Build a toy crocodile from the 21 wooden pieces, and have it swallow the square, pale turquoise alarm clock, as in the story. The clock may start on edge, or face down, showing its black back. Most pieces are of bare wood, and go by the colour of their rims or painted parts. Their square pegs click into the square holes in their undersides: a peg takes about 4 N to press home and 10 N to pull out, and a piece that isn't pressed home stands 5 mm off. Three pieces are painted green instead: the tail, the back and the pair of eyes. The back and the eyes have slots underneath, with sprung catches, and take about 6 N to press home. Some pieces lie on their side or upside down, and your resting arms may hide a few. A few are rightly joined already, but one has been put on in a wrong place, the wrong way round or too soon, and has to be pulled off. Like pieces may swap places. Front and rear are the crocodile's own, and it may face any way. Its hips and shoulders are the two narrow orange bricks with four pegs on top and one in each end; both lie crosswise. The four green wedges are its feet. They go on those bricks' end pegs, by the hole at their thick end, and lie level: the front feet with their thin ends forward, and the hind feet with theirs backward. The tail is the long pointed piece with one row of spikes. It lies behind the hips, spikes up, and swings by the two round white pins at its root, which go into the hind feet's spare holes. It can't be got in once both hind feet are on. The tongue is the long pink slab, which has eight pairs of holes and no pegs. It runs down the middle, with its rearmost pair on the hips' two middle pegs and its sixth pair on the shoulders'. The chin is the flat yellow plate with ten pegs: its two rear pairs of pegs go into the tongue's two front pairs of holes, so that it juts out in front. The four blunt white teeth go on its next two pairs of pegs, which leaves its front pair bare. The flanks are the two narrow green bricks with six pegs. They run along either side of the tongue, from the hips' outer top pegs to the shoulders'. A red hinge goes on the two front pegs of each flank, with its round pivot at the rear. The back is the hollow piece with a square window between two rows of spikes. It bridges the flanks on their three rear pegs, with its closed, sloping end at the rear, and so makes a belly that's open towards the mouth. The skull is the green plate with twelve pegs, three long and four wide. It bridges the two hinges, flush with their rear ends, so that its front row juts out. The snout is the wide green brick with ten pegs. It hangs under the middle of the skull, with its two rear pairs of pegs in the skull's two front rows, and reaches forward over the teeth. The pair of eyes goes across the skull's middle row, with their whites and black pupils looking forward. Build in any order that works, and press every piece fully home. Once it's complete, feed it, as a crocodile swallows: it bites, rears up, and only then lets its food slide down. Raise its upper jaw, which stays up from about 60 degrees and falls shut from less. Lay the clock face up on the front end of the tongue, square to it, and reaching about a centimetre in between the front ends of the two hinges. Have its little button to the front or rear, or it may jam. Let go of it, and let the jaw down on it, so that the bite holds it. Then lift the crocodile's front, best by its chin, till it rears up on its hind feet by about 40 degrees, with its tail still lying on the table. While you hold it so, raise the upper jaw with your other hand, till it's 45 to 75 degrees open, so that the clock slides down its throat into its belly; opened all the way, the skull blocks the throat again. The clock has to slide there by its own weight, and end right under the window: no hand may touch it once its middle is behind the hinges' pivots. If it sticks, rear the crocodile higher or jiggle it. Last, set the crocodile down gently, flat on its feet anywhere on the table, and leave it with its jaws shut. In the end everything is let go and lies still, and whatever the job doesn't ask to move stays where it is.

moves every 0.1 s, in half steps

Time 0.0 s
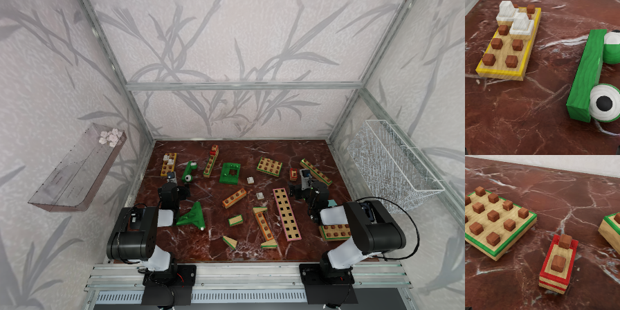C550 R579699379487538592598493517093 L426706375480550584598505520094

R501486494496500501500 L503486495496502499500
R501474488491502502500 L507474487492502498500
R509486438455506499500 L519478439458506494500
R515502395420510499500 L529490396426510490500
R519470387418514501500 L537460392424512490500
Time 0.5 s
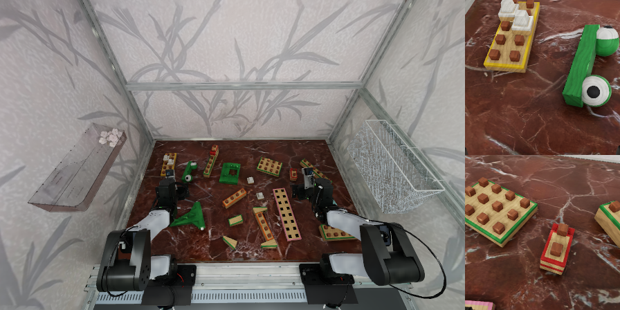C550 R580692373488551585599496516093 L428697369482560578598506518094

R519450387419516501500 L539444392429512489500
R519428389426516501500 L540426396435512488500
R515404395436516499500 L536408404443510490500
R513400396441516498500 L535400408447510491500
R513404394441514496500 L535398408449510492500
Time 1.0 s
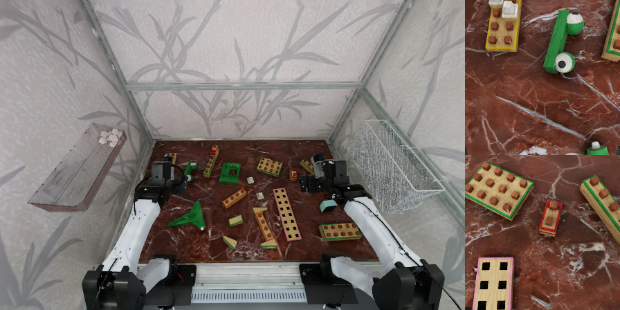C550 R582669363494574567600500509093 L434672358490578562599505509094

R515402395443514497500 L533396405449508492500
R516400399444516495500 L533398407447508491500
R513402413450514494500 L530398419452506493500
R510400424456512495500 L530398429460506494500
R506412458476510496500 L526414461477506494500
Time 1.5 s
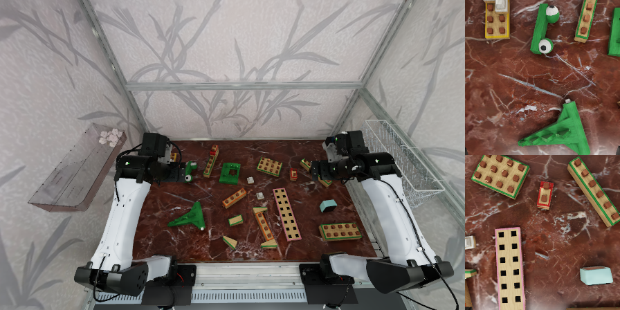C550 R583643355498585552600500502093 L440644352496587549600503502094

R501424486492506498500 L521428489493504494500
R501464488 L512466493495502497500
R503486488 L509490490495500497500
R502500484494502499500 L505502487492500498500
R501498488 L505502489494500499500
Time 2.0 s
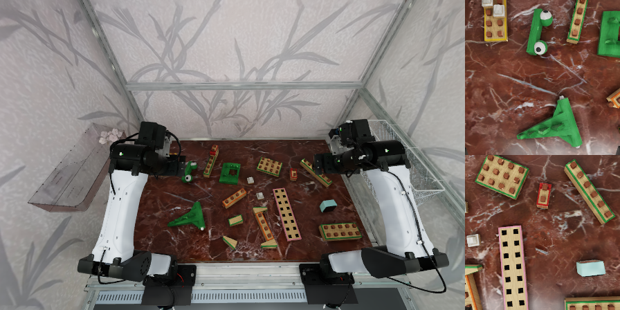C550 R583636354499586550600500502093 L442638351498588548600502501094

R502496492 L506500493
R501496494 L505498495
R501496496 L503498497
R500496498
hold
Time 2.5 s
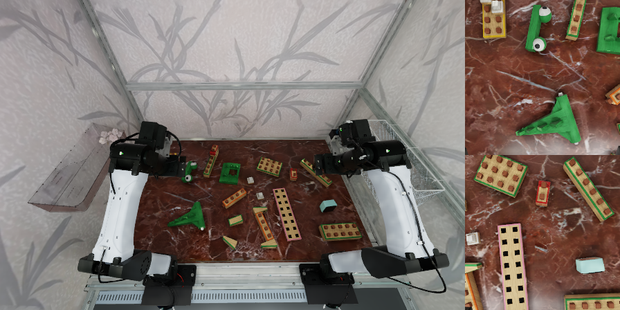C550 R583636353500587550600500501093 L442637350498589546600502501094

hold
hold
hold
R491504502506502501500 L516508502500492492500
R485510503512504503500 L532518504497486485500
R467538484516504504500 L566542500492482475494
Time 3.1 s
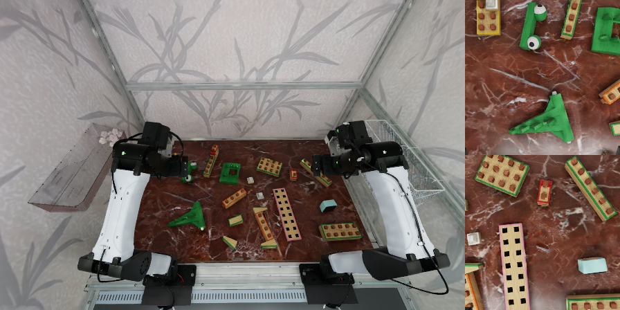C550 R581638353500587550600500501093 L446639350501589545600498503093

R455556466517504506500 L592566495485482470494
R443572447519502507500 L613582490479482468491
R439576444520504509500 L624584489478482470494
R436584443518504509500 L626584489476482473492
R435586447516506510500 L628592490473480477495
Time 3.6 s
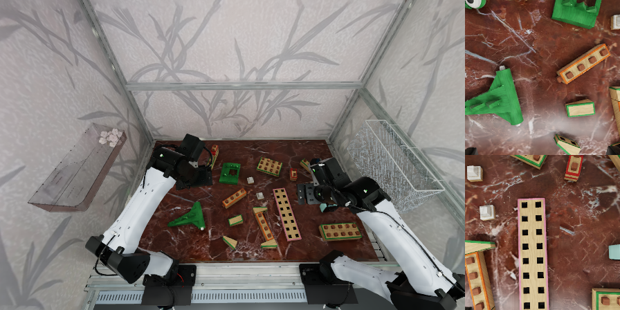C550 R567656337495585553600500509093 L469655346513595530598484509080

R432588449516506512500 L624596489470480480492
R430590448515508514500 L623598485467480484495
R427590445517506516495 L622596482467480490492
R423588444516504518495 L620598480466480494495
R419590443514502520500 L617600475465480500492
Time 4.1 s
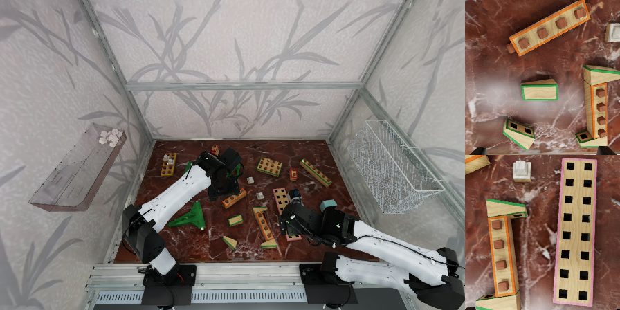C550 R551677321487583554598502520089 L495674341516598509596482519069

R416590440511500521500 L613598474464480504495
R416594440508498518500 L611592474465478508492
R418598439507494514500 L611586474467478510495
R439588456506494508500 L607586475470480513493
R456580471505492503500 L605586476474484514495
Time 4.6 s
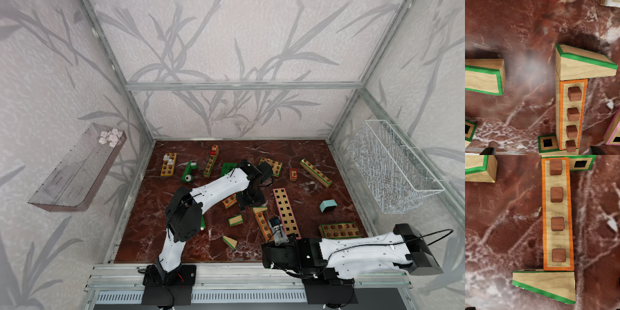C550 R537696307480582553595503531089 L518692337512599491595491529059

R485556492506498499500 L581582481478488513495
R507542506506500493500 L561576484485492513500
R512524509505500495500 L524556487489496512500
R514514510505502495500 L500538490493498511500
R514510510505500495500 L488520491496500509500
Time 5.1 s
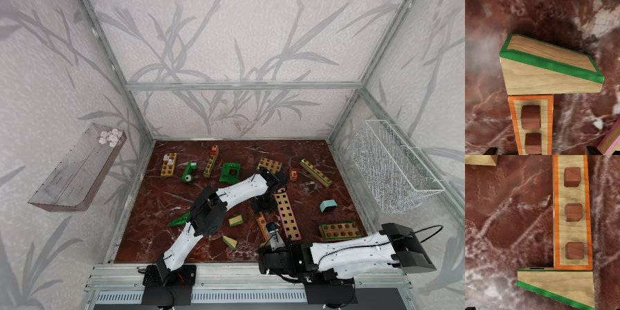C550 R535703305480582553594502533089 L532706335508598483595498533055

R514508510505500495500 L487512493496500507500
R514508510505502495500 L487512493496500507500
R514508510505502495500 L487512493497500505500
R512508509505500495500 L487512493496500507500
R509506506 L487512493496500507500
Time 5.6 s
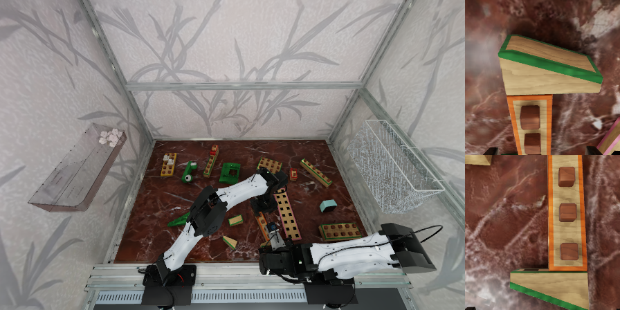C550 R536704305481582555595500533089 L532706335508598483594498533055

R505502503 L487512493496500507500
L487512493496500507500
L487510493497500505500
L489508495
L493504496
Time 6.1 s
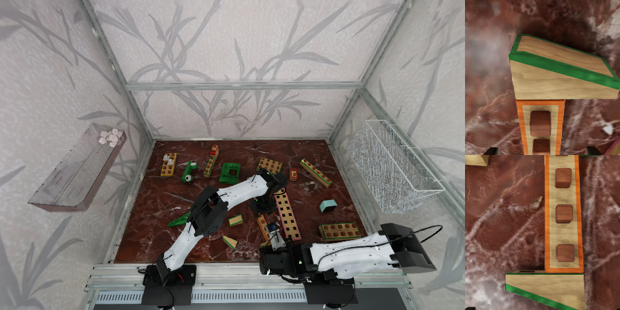C550 R536704306482581555594499533089 L530708334505598481595501533055

L498498501
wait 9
L509508504503500497500
L517518508504500493500
L517534508504500493500
L515546506504500493500
L512548503503500495500
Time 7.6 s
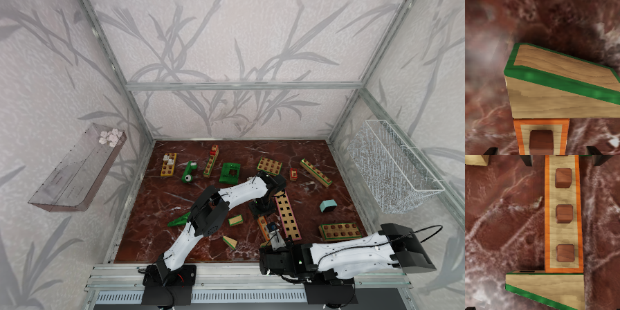C550 R536704306482581555594499533089 L530712334505598482595501533055

L510546502
L508534500501500496500
L507528498500500498500
L508518500
L508516500
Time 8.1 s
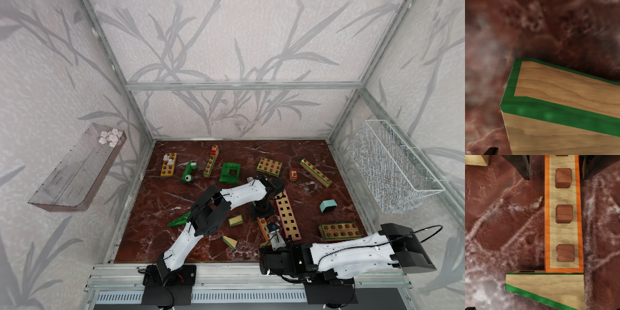C550 R536704306481581555594499533089 L530717334506598482595501533055

L508514500
L506514499
L507514498
L505514497
L505510497
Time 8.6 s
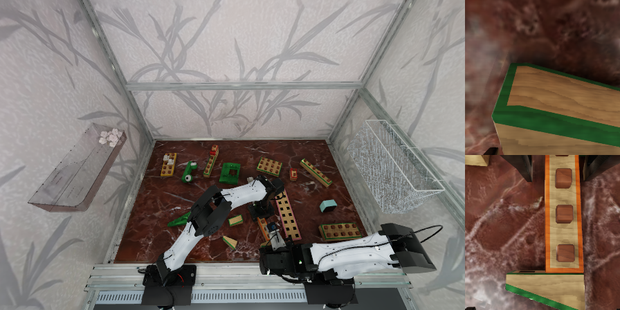C550 R536704306481581555594499533089 L530718334506598482595500533055

L504506499
L504502499
hold
hold
hold
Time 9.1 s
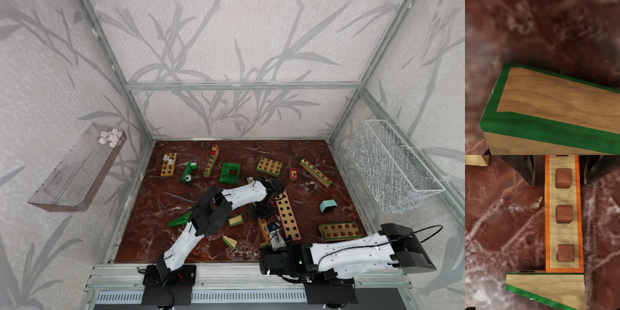C550 R536704306481581555594499533089 L531719334506598482595500533054

L500498500500500502460
L500498500500500502460
L500498500500500500464
L500498500500500500470
L500498500500500500470
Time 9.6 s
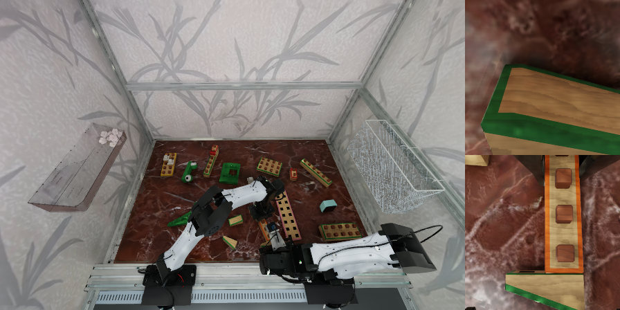C550 R536704306481581555594499533089 L530719333506598482594500533031

L500498500500500500470
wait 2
L494510499499500504490
L488524499498500508490
L488522499498500508490
L488522497498500508490
L488522497496500507490
L489522495496500507490
L489522495496500507490
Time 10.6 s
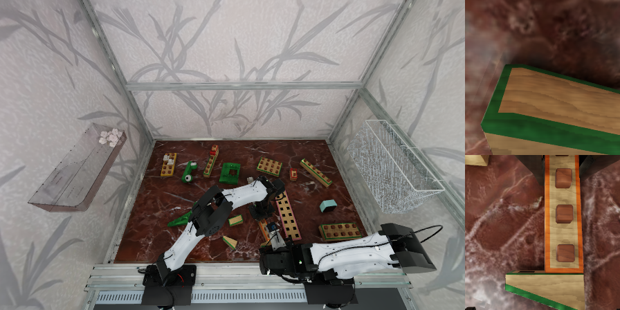C550 R536704306481581555594499533089 L530719333506598481594501533031

L488522497499500506490
L488522497499500506490
L491522496499500506490
L491522496499500506490
L488520497499500506490
L488522497499500506490
L489522495499500506490
L489522495499500506490
R487508503501500506500 L488522497499500506490
R474516504499498512500 L488522497499500506490
R471530509499498512500 L491522496499500506490
R470542511500498510500 L491520496499500506490
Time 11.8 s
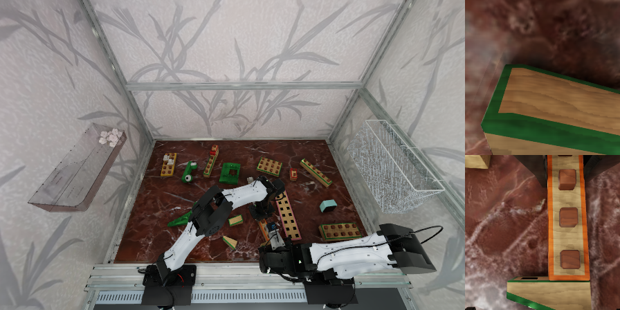C550 R535707307479581556595502532089 L530719333506598481594501533031

R479548511499498504500 L490522498499500506490
R485546511 L490522498499500506490
R492536508500498500500 L489522495499500506490
R499530506499498498500 L490520498499500506490
R496520501 L490522498499500506490
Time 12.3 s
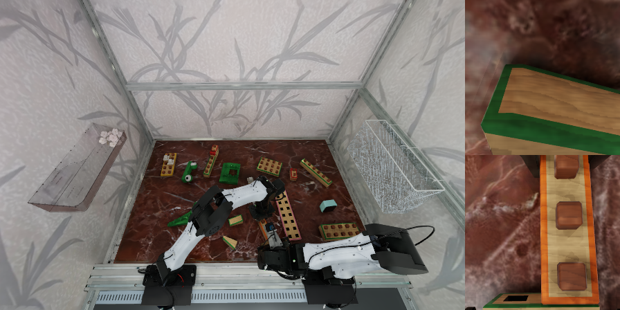C550 R536714309481581556595500531089 L530719333506598481594501533031

R496512499 L491522496499500506490
R494508499 L489522495499500506490
R494508499 L488522497499500506490
R494508499 L491522496499500506490
R497508497 L491520496499500506490
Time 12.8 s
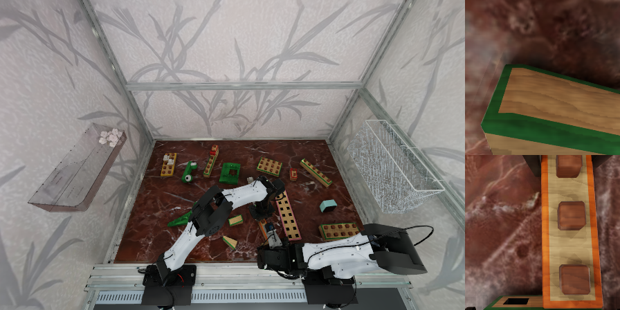C550 R535715309481581555595501532089 L530719333506598481594501533031

R497506497 L489522495499500506490
R498504500 L488522497499500506490
L490522498499500506490
L491520496499500506490
L491520496499500506490
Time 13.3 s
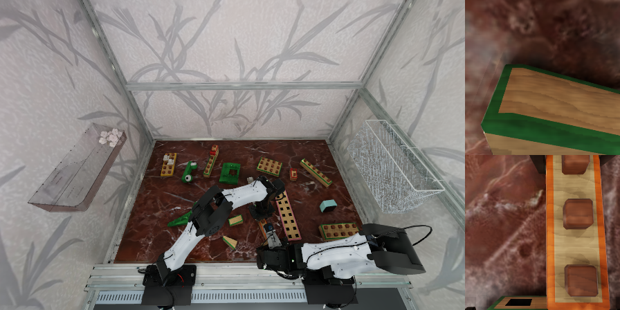C550 R535715309481581555595501533089 L530719333506598481594501533031

L488522497499500506490
L488522497499500506490
R502500500500500498460 L489522495499500506490
R502500500500500498460 L489522495499500506490
R502500500500500498460 L488522497499500506490
R500500500500502500460 L490520498499500506490
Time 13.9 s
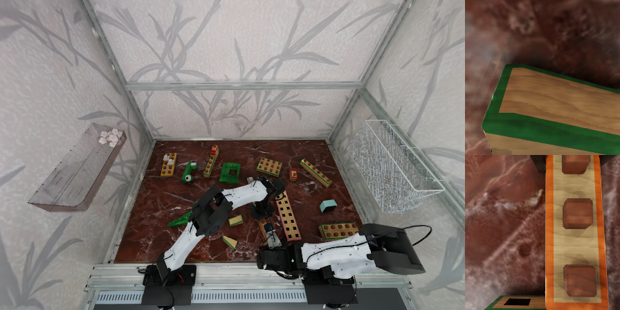C550 R535715309481581555594500533063 L530719333506598481594501533031

R500500500500502500460 L490520498499500506490
R500500500500502500460 L491520496497500505490
L491520496
L491520496
R512508495497500495490 L490520498
R522518487492500490490 L491520496499500506490
R519518488492500490490 L491520496
R519518488492500490490 L491520496
R517516488492498492490 L490520498497500505490
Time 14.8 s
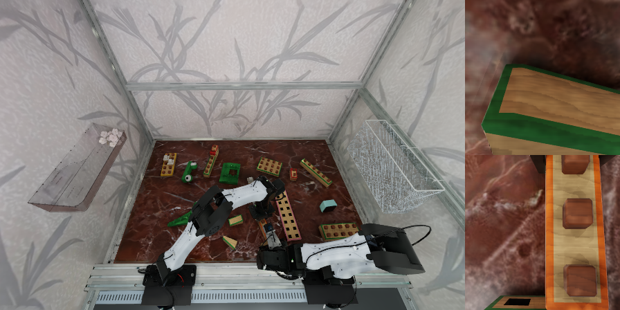C550 R535715309481581555594500533063 L530719333506598481594501533031

R517516488492498492490 L491520496497500505490
R517516488492498492490 L491520496499500506490
R517516488492498492490 L490520498499500506490
R517516488492498492490 L491520496499500506490
R517516490494498492490 L491520496499500506490
R517516490494498492490 L490520498499500506490
R517516490494498492490 L490520498499500506490
R519514490494500492490 L491520496499500506490
R519514490494500492490 L491520496497500505490
R518514492494500492490 L491520496499500506490
R509508496497500495490 L480536516503498511490
R500500500500500500490 L467550533510496517490
R512512484491498494490 L449574547516496527490
R524524471482496488490 L434596558521496534490
R538534456474494481490 L419616569525494541490
R549544442465492475490 L399634576529494550490
R562552431458490469490 L403626577529494548490
R574558417451490463490 L405620578530494546490
R575560419453486464490 L405620578530494546490
R577560422455484464490 L405620578530494546490
R575560421457488467490 L405620578530494546490
R571560420459492467490 L405620578530494546490
R567556419454494468490 L405620578530494546490
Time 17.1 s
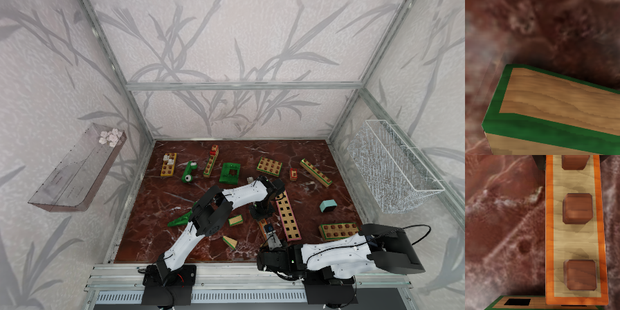C550 R536715308481582555594499533063 L530719333505598481594501533031

R568554422449498465490 L405620578530494546490
R566550434450494467490 L405620578530494546490
R567550438450488467490 L407620578530494546490
R565552437458488469490 L405620578530494546490
R565558437462488470490 L405620578530494546490
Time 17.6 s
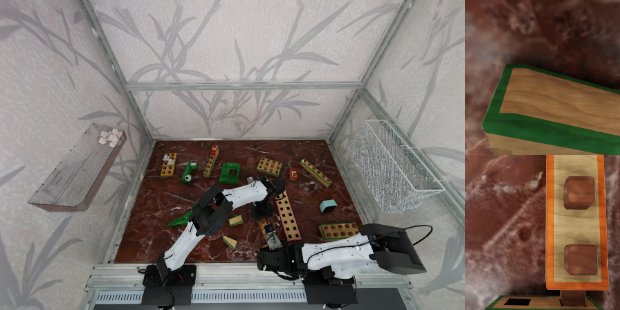C550 R536715306483585550594500533063 L530719333505598481594501533031

R550540448476494480490 L422600566525496539490
R533518459490496489490 L439582555522496530490
R518500467500500498490 L457558541515498522490
R509486482509502504490 L475536527511498513490
R506486491509502504490 L486522509504500509490
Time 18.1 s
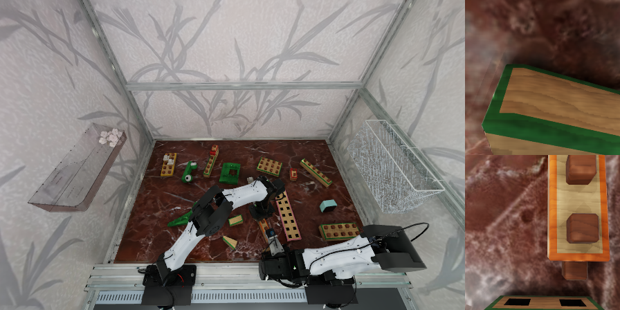C550 R537715303482583552594499533063 L530719333505598481594501533031

R502488500507502504490 L499502496500502502490
R501488504505502503490
R499488506506500501490
R499488506506500501490 L500504502
R499488506506500501490 L500504502
R499488506506500501490 L500504502
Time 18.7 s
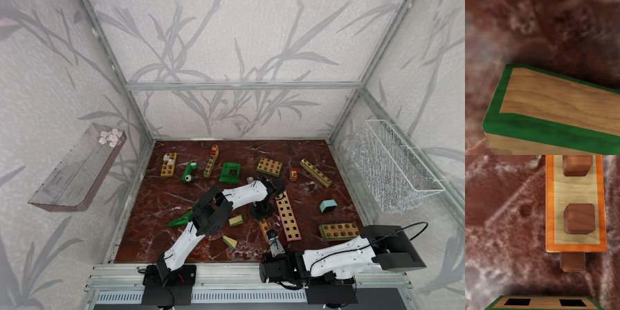C550 R538715302483583553595499533063 L530719333505598481594501533031

R499488506505500503490 L500504502
R496490507505500503490 L499504504
R490490506505500505490 L499504504
R486490505504500507490 L500504502
R485490504504500507490 L500504502
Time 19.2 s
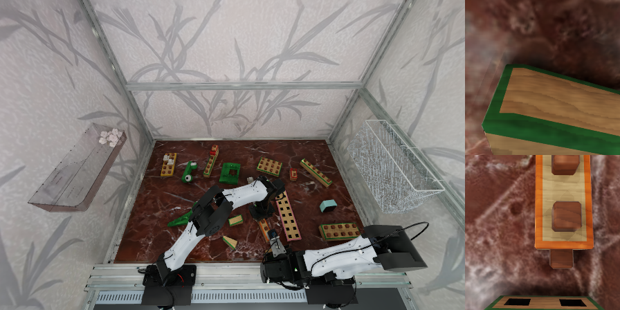C550 R539715302484583553594497533063 L530719333505598481594501533031

R486492505504500507490 L499504504
R487494503502500507490 L499504504
R489494502502500507490 L500504502
R490496500 L500504502
R494498499 L499504504
